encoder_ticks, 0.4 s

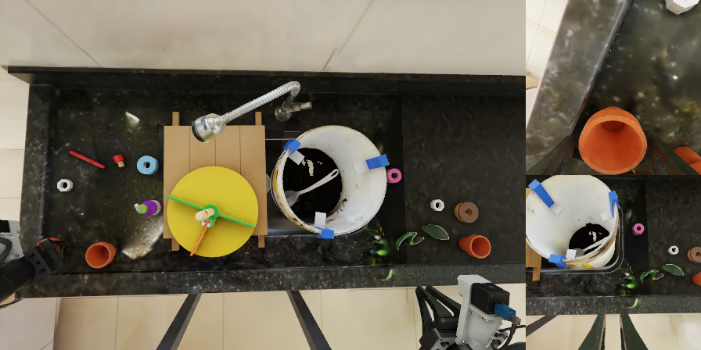R joints -25 68 62 -51 -14 -21, 287 -322 260, 57 -1 -82, -1 -100 1, 16. L joints 37 116 69 -29 3 11, 328 465 47, 22 11 -97, 43 -90 0, 76. Camera 459 -10 692, 8 -7 -99, -1 -100 6
1759,2823,2753,1463,1893,1806,16,2467,3367,2828,1721,2079,2173,76

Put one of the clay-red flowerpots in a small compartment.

1759,2823,2753,1463,1893,1806,17,2468,3367,2826,1728,2083,2177,35
